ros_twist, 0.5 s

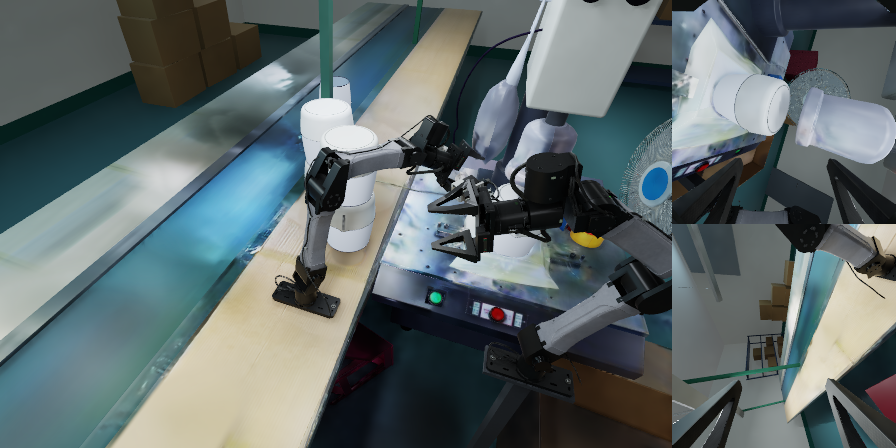R -91 -13 477, -29 93 -24, 11 -22 -97, 91. L 388 -58 314, 43 -81 -39, 27 -30 92, 92. Camera -615 -27 910, 70 28 -65, 36 -93 0

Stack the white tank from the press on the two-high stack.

right_twist: {linear: {x: 0.000, y: 0.000, z: 0.000}, angular: {x: 0.00, y: 0.00, z: 0.00}}
right_gripper: {position: 0.092}
left_twist: {linear: {x: 0.033, y: -0.062, z: -0.123}, angular: {x: 0.06, y: -0.03, z: -0.23}}
left_gripper: {position: 0.092}
